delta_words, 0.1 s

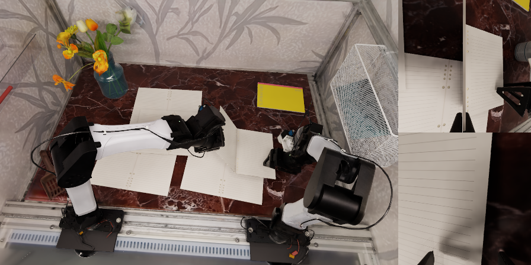R 290 829 376, -35 91 20, 92 38 -10, 62. L 83 724 414, 53 78 35, 84 -55 -5, 2. Camera 860, 2 85 53, 100 -2 0

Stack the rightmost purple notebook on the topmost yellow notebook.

R left 13 down 3 away 1 tipaway 0 close 1 L close 2
